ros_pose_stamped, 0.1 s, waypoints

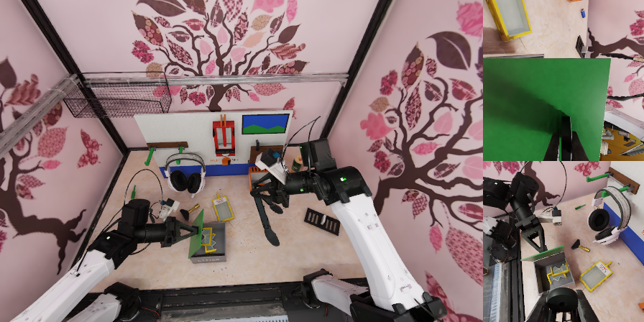R 225 -114 358, 20 87 -45, 95 -29 -14, 24. L 188 98 170, 18 -88 -44, 0 -45 89, 8. Camera -73 -51 817, 66 -4 -75, -5 -100 1
right_pose: {position: {x: 0.2249, y: -0.1138, z: 0.3584}, orientation: {x: -0.705, y: -0.479, z: -0.381, w: 0.357}}
right_gripper: {position: 0.0244}
left_pose: {position: {x: 0.1876, y: 0.0976, z: 0.1698}, orientation: {x: 0.847, y: 0.048, z: 0.076, w: 0.524}}
left_gripper: {position: 0.0079}

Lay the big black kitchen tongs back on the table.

right_pose: {position: {x: 0.2609, y: -0.1421, z: 0.3311}, orientation: {x: -0.803, y: -0.416, z: -0.345, w: 0.253}}
right_gripper: {position: 0.0000}
left_pose: {position: {x: 0.1879, y: 0.0794, z: 0.1456}, orientation: {x: 0.932, y: 0.058, z: 0.074, w: 0.350}}
left_gripper: {position: 0.0000}
